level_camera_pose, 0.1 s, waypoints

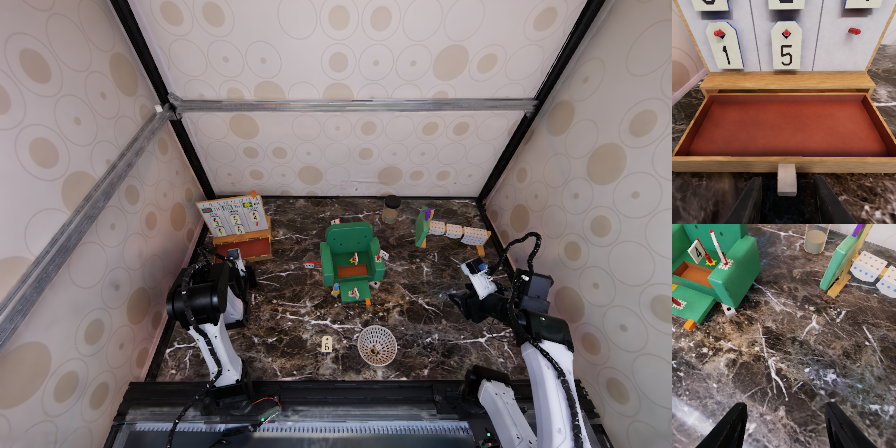R 342 707 347, -34 67 66, 88 -1 47, 55. L -320 856 517, -19 37 91, 98 1 20, 39. Camera 884, 0 77 64, 100 -1 0
R586677337466567566588499547055 L420714379481537591598501520039

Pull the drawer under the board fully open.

R585677337465567565588500547055 L419716382481537591598500520038
